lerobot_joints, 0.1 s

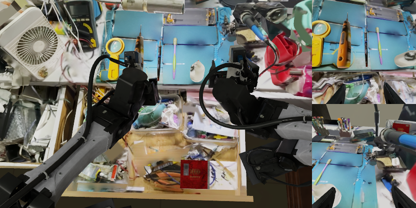R joints 40 62 20 7 52 28, 287 -239 122, 89 -27 -36, -28 -96 2, 83. L joints -48 96 58 -8 -10 -25, 323 1 108, 60 -40 -69, -38 -90 19, 55. Camera -1 2 863, 31 -1 -95, -32 -94 -9
{"right_j1.pos": 40.0, "right_j2.pos": 62.5, "right_j3.pos": 19.7, "right_j4.pos": 6.8, "right_j5.pos": 51.9, "right_j6.pos": 28.1, "right_grip.pos": 90, "left_j1.pos": -47.8, "left_j2.pos": 95.7, "left_j3.pos": 58.4, "left_j4.pos": -8.2, "left_j5.pos": -9.7, "left_j6.pos": -24.8, "left_grip.pos": 60}

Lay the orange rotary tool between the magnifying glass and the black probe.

{"right_j1.pos": 40.0, "right_j2.pos": 62.5, "right_j3.pos": 19.7, "right_j4.pos": 6.8, "right_j5.pos": 51.9, "right_j6.pos": 28.1, "right_grip.pos": 90, "left_j1.pos": -47.6, "left_j2.pos": 96.5, "left_j3.pos": 58.5, "left_j4.pos": -7.9, "left_j5.pos": -9.2, "left_j6.pos": -25.4, "left_grip.pos": 60}
